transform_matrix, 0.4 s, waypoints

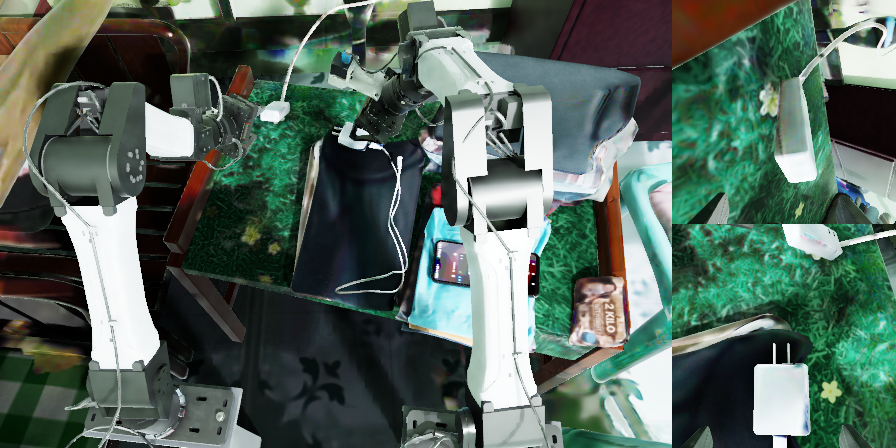R 507 -23 149, 20 56 -81, 96 -28 4, 72. L 551 198 80, 72 -33 -60, 52 -32 79, 61. Camera -67 -70 794, 48 10 -87, 11 -99 -5
right matrix: 0.203 0.959 0.196 0.507 0.780 -0.279 0.560 -0.023 0.592 0.039 -0.805 0.149; gripper: 0.072
left matrix: 0.457 0.516 0.724 0.551 0.888 -0.321 -0.331 0.198 0.062 0.794 -0.605 0.080; gripper: 0.061

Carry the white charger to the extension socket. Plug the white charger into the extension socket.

right matrix: 0.196 0.959 0.206 0.512 0.774 -0.280 0.568 -0.019 0.602 0.048 -0.797 0.126; gripper: 0.070
left matrix: 0.457 0.522 0.720 0.575 0.888 -0.313 -0.337 0.187 0.050 0.793 -0.607 0.070; gripper: 0.060
